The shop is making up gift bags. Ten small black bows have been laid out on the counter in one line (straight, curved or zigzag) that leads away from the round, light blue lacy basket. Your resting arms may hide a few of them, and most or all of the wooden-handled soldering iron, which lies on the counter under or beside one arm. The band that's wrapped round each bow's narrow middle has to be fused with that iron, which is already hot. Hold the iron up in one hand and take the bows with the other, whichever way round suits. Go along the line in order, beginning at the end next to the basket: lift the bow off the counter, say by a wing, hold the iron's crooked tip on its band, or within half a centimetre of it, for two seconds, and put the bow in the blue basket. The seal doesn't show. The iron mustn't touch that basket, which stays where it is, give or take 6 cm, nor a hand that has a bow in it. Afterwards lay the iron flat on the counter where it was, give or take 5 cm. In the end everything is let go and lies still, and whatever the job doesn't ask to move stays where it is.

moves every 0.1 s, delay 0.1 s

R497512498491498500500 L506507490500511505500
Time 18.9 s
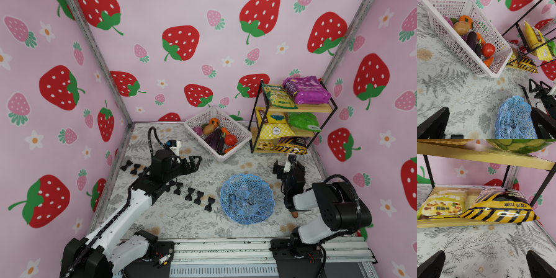C551 R598700372526523594596485477092 L481670359556545569577441476091

R494525497482496499500 L512514480500523509500
R491523497476494499500 L515522473501534514500
R488514501475492500500 L515527469502541517500
R486501500473491500500 L515528468504547520500
R484498496470489501500 L516525468507552520500
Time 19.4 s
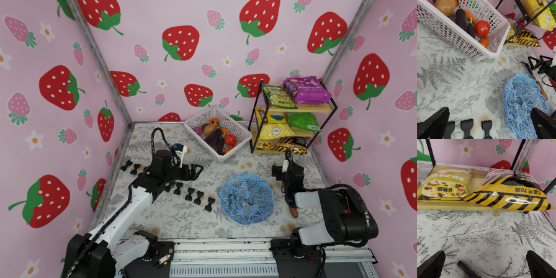C551 R596705371521541589597481485092 L484678353566556551575451456091

R482495485466488502500 L516522469510555519500
R482494475464487502500 L515524467511556518500
R481492462463487503500 L515524467513557516500
R481490452462487504500 L514524468514557515500
R481489441463488505500 L516522470516558513500
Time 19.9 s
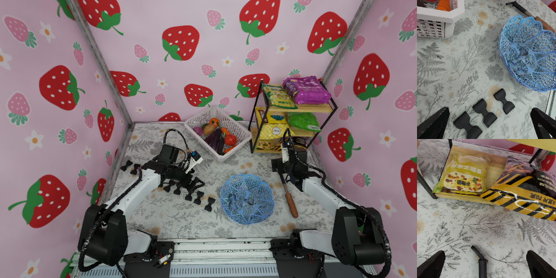C551 R590695370510567573598482504092 L489689345568572514545473415091

R482488433465488506500 L516521472517557511500
R483489427468489506500 L519520479519552508500
R484489426470490506500 L521521486520546506500
R487489433476492506500 L519531477514537504500
R489488440481493505500 L517540467508531504500
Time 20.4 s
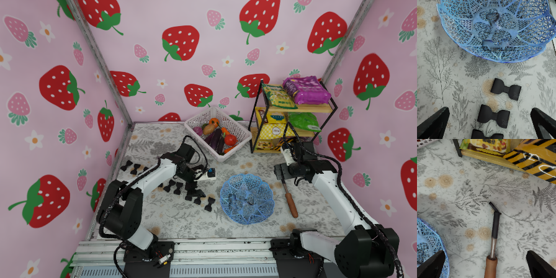C551 R586688350498588547598492519092 L497699337558581489486496401091

R491490454486494504500 L510537467503522504500
R493490466491496503500 L505533472499516504500
R494493479494497502500 L502518485499509502500
R495494487496497502500 L501510491499505501500
R495494492497497502500 L500505492498504500500
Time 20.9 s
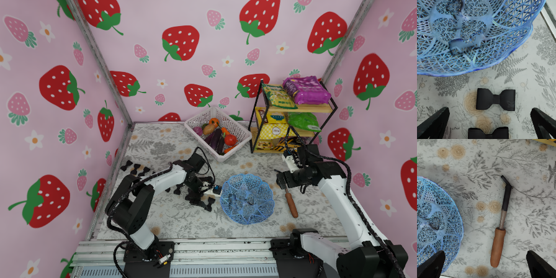C551 R584685338494593535597498523092 L501709329551584481464501407091

R496494494498498501500 L499505491497503501500
R496494495 L498505490497503501500
R497495495 L498505490496502501500
R497496496 L498505491496502501500
R498498497 L499503493497501501500
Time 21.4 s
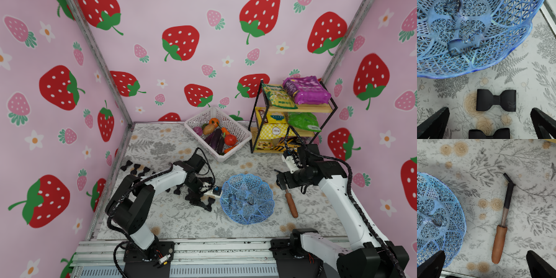C551 R583684337493594534597499524092 L501710328551584480462501408091

R498499498 L499501494
L500499496
L500499497
L500498499
L500498499
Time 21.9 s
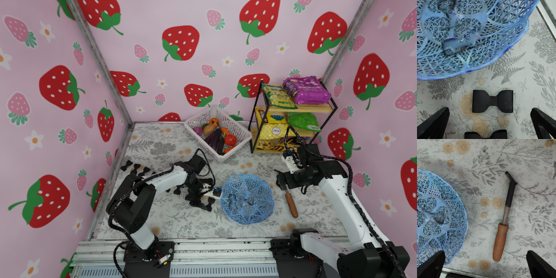C551 R583684336492594533597500525092 L501711327550584479461500408091

L501498499
L501498500
L501498500
L501498500
hold
R503504504503500500500
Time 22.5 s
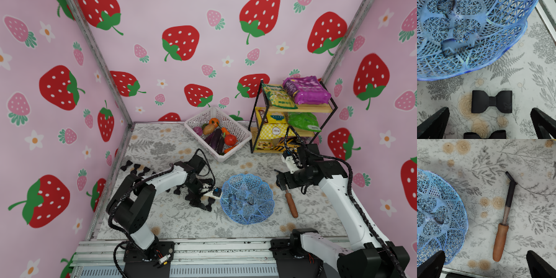C551 R583684336492594533597500525092 L501711327550584478461499408091

R506509507505501500500
R514524504505504500500
R522539499504506499500
R531555492501510499500
R535562489501512499500
R530563488500511499492
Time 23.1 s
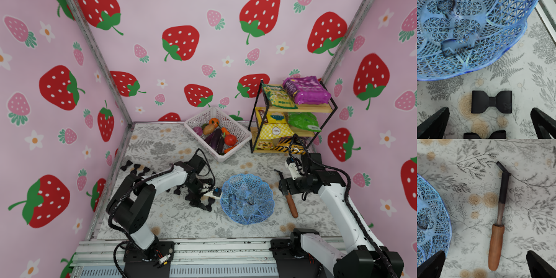C551 R589696334495594535599499516092 L501711327550584478461499408091

R523561489499509499492
R512547495500504500488
R506538499501502500492
R502528499501500500500
R500524496499500500500
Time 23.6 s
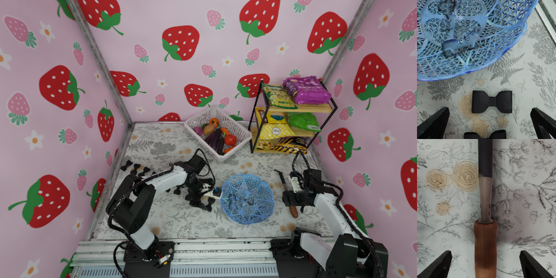C551 R596716328498595531600500507077 L501711327550584478461500408091

R501517496
R501513496
R501510496
R500509494
R500510493
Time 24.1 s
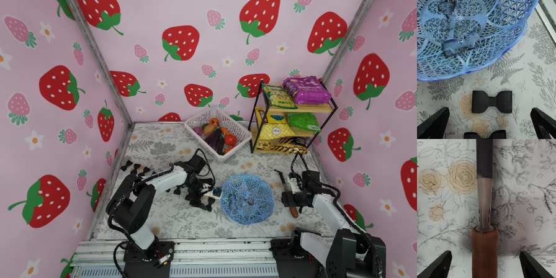C551 R596719329498595532600499507077 L501711327550584478461500408091

R500510492
R500508493498501501460
R501505496499501501460
R501502499500500500460
R500500500500500500475
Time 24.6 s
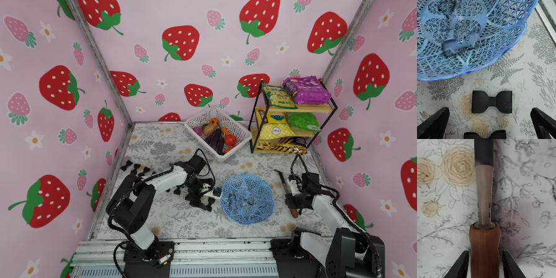C551 R596721327498595530600500506033 L501711327550584478461500408091

R499500500500500500484
R499500500500500500483
R499500500500500500483
R497494487494500501490
R494489475489501503490
R497467477489503502490
R501446486493506500490
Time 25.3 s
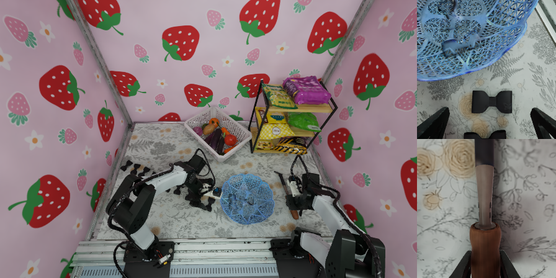C551 R595720324497597525600502506030 L501711327550584478461500408091

R499426508500498492490
R495418522506489486490
R485433525506475479490
R482450522504467474490
R476466522505460470490
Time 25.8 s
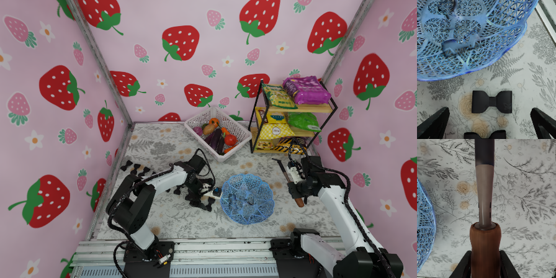C551 R590695331503595531597489523030 L501711327550584478461500408091

R473468527509457468490
R466465534518455470490
R460462541524453472490
R456462542528453476490
R453462542531455480490
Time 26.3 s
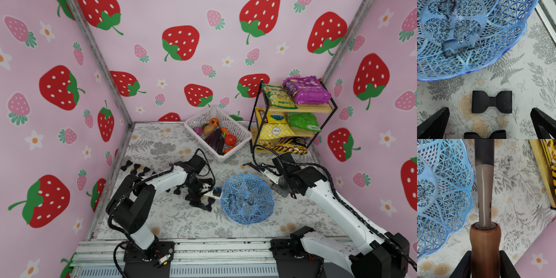C551 R575689338510589544556459572030 L501711327550584478461500408091

R460467535529462484490
R468473527527468488490
R481477520522479492490
R488477517519486496490
R492476516515493499490
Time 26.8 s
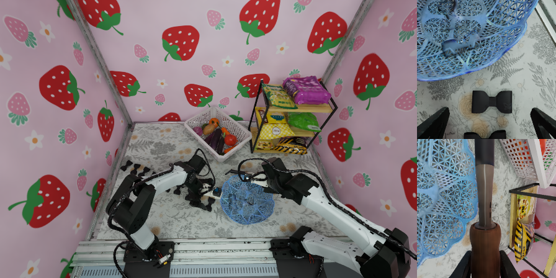C551 R562686345498578563510438578030 L501711327550584478461500408091

R494477514513497501490
R495478513511500502490
R496479511510501503490
R497480511510501503490
R497480510510502503490
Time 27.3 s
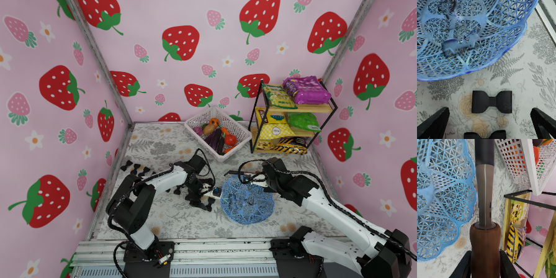C551 R561685346496575566504434575030 L501711327550584478461500408091

R498481509509502503490
R499486507506502502490
R500491505504501501490
R500494503
R499495502
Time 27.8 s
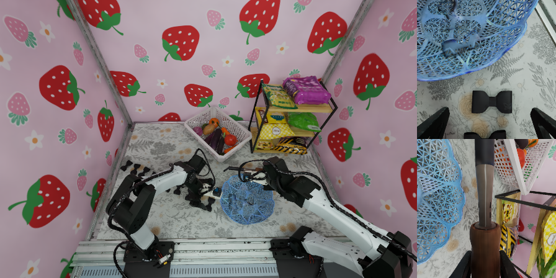C551 R561682348495570571506429570030 L501711327550584478461500408091

R499496501
R499497501
R499497501
R499497501
R499497501
R499497500
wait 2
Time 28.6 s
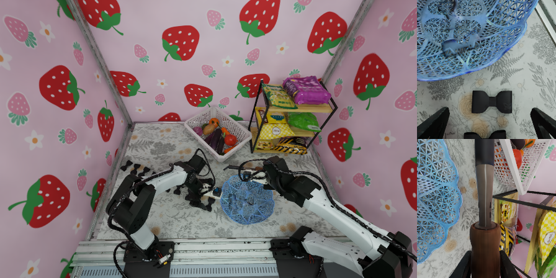C551 R561681349495569572506428569030 L501711327550584478461500408091

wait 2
L502506503501500498500
L504511506503500497500
L502521502501500498500
L500527499499500500500
L500527498
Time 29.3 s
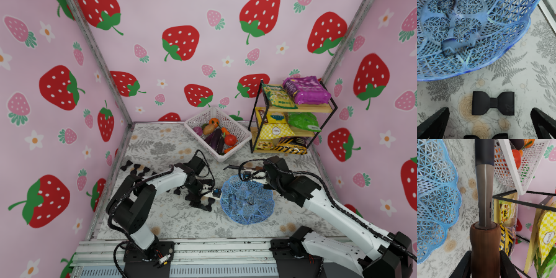C551 R561681349495569572506428569030 L501713327551583480461501408091

L500524499
L500519500498500500500
L500518499
L500515498
L499511498
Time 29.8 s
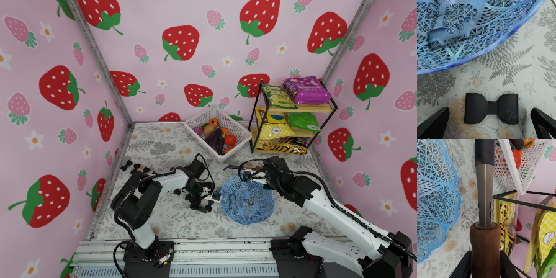C551 R561681349495569572506428569030 L501720326551583479461500408091

L500508499
L500507499
L500507499
L500507498
L499506498
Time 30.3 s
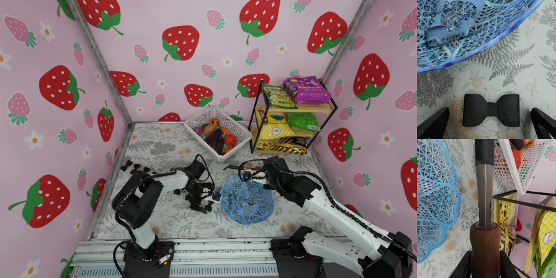C551 R561681349495569572506428569030 L501721326551583478461500408091

L499504499
L499503500499500501462
L499503500499500501462
L498503501500500502479
L497502501500499502490
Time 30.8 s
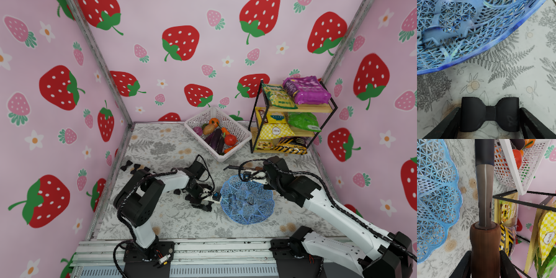C551 R561681349495569572506428570030 L502721326552582477461499408064

L497502501500499502490
L497502501500500502490
L492495493497500505490
L488488485493501507490
L491471501495493507490
L497454519498485506490
L502444535503471506490
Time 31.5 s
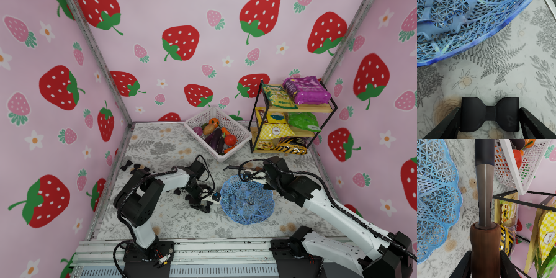C551 R561681349495569572506428570030 L500719325547584473463492407064

L503442543506460506490
L499451545504452507490
L499458548502448508490
L506465545502454506490
L512467537502462504490
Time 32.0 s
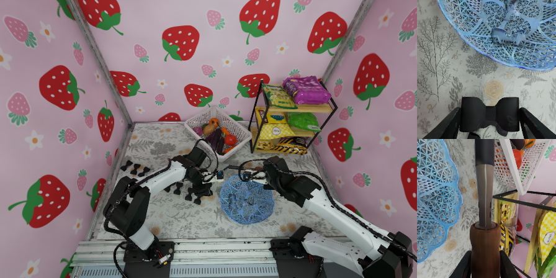C551 R561681349495569572506428570030 L501703341545590500510495401064

L522475532502475501490
L527482532502484500490
L529487527502491499490
L529488520502495499490
L526486513502497498490
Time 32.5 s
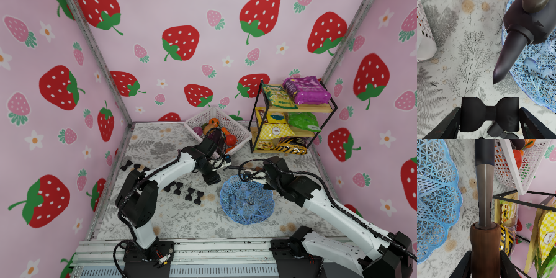C551 R561681349495569572506428570030 L509699353539591510534496406064

L524485510503498498490
L519482508503499498490
L515480507503499498490
L510477507504499497490
L507476506505499497490
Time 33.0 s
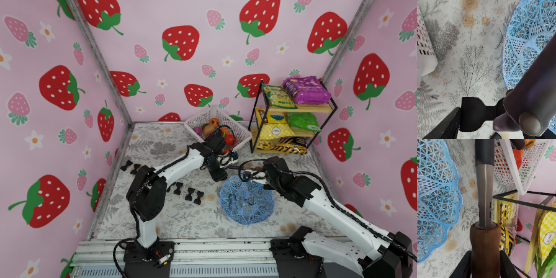C551 R561681349495569572506428570030 L516698356539592510535496406064

L505479505504499497490
L505481505504499497490
L506482505504499496490
L506483504504499497490
L506483505504499497490
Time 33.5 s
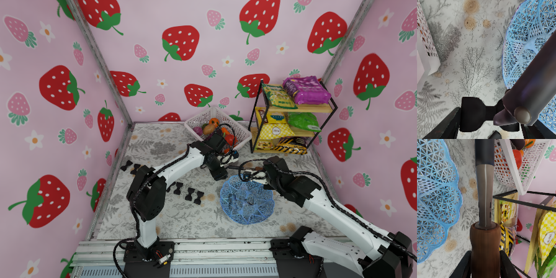C551 R561681349495569572506428570030 L516696356538592510536496407064

L506483505504499496490
L505485504504500497490
L504489502503500497490
L503490502503500498490
L503491502503500498490
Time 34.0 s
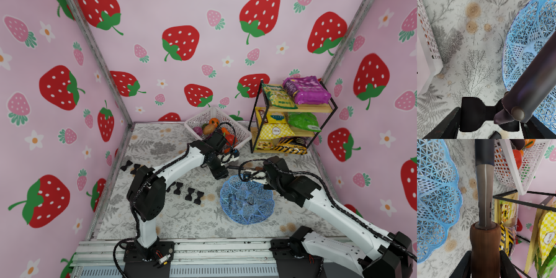C551 R561681349495569572506428570030 L517694357539591512536496407064

L502491502503500498490
L501492502503500498490
L501495502
hold
L500502500
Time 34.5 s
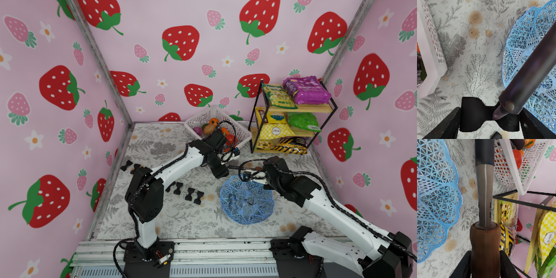C551 R561681349495569572506428570030 L518691357541590514536498407064

L499504499
L499503499
L499503499
L499504499
L499504499
L499504499
L499503499
L499503499
L498505496
L498506493498500501490
L499501494
L502493498
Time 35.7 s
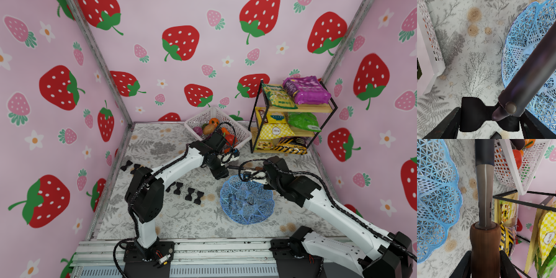C551 R561681349495569572506428570030 L517693357540590514536498407064

L502491499
L502491500
L502492500
L501492500
L501493500
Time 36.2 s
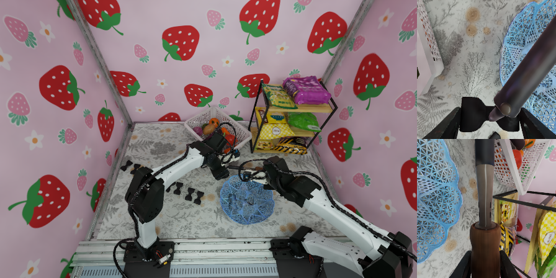C551 R561681349495569572506428570030 L517693356540591513536498407064

L501493500
L501494500
L500496500
hold
hold
